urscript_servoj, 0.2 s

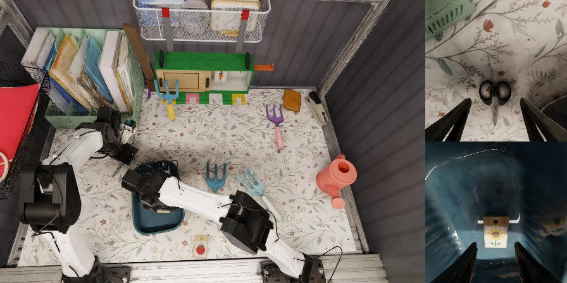R joints 63 135 113 -64 5 66, 229 112 41, 11 3 -99, -5 -100 -4, 58. L joints -3 116 81 -45 2 23, 413 271 35, 16 -6 -99, -43 -90 -2, 83. Camera 12 -1 908, 46 -7 -89, -4 -100 5
servoj([1.0916, 2.3614, 1.9791, -1.1105, 0.0884, 1.1476]) # right
rq_move(97) # right
servoj([-0.0519, 2.0266, 1.4213, -0.7931, 0.0322, 0.4003]) # left
rq_move(30) # left

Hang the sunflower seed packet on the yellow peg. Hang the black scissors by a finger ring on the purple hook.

servoj([1.0867, 2.3954, 1.9982, -1.1094, 0.0956, 1.1502]) # right
servoj([-0.0574, 2.0586, 1.4338, -0.7903, 0.0346, 0.4175]) # left
rq_move(29) # left
